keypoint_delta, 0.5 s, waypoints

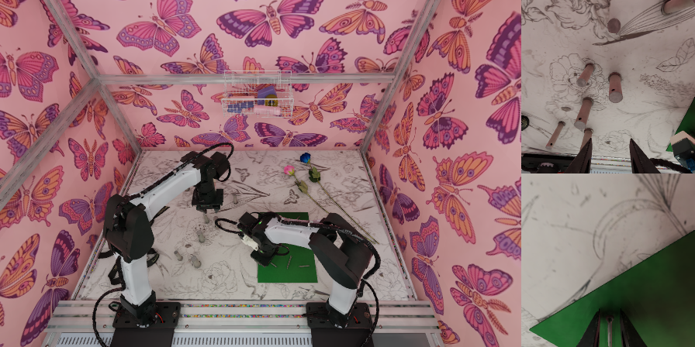R 14 867 306, 0 100 0, 60 0 80, 18. L -183 746 435, -3 100 -5, 100 3 4, 34. Camera 882, 0 78 63, 100 1 0

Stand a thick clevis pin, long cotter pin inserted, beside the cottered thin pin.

R501504500497499495503500502 L501574502512498512503502508
